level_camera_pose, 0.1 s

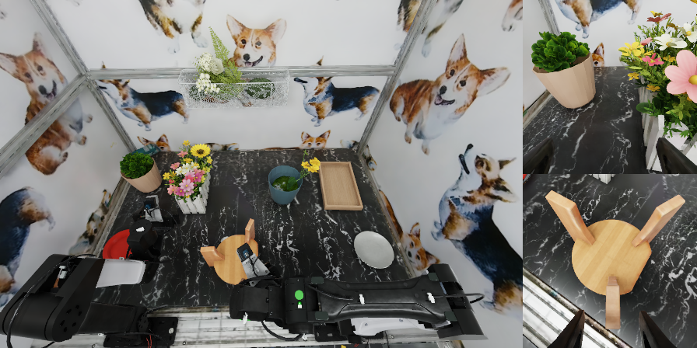R -26 636 165, -38 76 52, 81 1 58, 50. L -371 675 415, -20 16 97, 98 11 18, 93. Camera 794, 0 77 64, 100 0 0
R493659291462576552581501558050 L407669354480516597598511518093

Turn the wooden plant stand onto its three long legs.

R493665293463577552581500558050
